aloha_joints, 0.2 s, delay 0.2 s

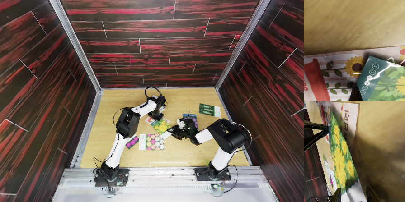R joints 26 101 24 39 -33 66, 276 -68 25, 35 77 -53, -21 -49 -85, 35. L joints -36 135 109 -58 0 1, 384 24 21, 8 -6 -100, -61 -80 0, 0. Camera -126 50 892, 63 1 -78, -1 -100 -2
[-0.636, 2.349, 1.894, -1.010, 0.005, 0.023, 0.00, 0.448, 1.770, 0.419, 0.682, -0.575, 1.157, 0.37]

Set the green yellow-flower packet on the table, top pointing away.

[-0.637, 2.288, 1.927, -1.056, 0.009, 0.022, 0.00, 0.470, 1.662, 0.483, 0.609, -0.560, 1.205, 0.25]
